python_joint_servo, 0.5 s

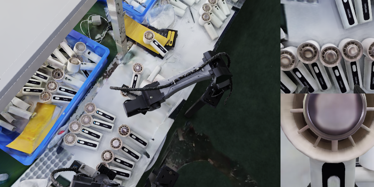R joints 54 117 97 -66 20 51, 286 6 96, 32 -14 -94, 1 -99 15, 39. L joints 20 70 69 -69 7 19, 252 357 191, 36 -1 -93, -1 -100 1, 52. Camera 151 219 1015, 16 -25 -95, -84 -54 0
right.servo_j([0.942, 2.034, 1.697, -1.149, 0.345, 0.889])
right.gripper.move(0.039)
left.servo_j([0.345, 1.226, 1.196, -1.196, 0.128, 0.326])
left.gripper.move(0.052)

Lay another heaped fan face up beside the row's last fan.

right.servo_j([1.203, 2.090, 1.579, -0.944, 0.405, 1.186])
right.gripper.move(0.012)
left.gripper.move(0.053)
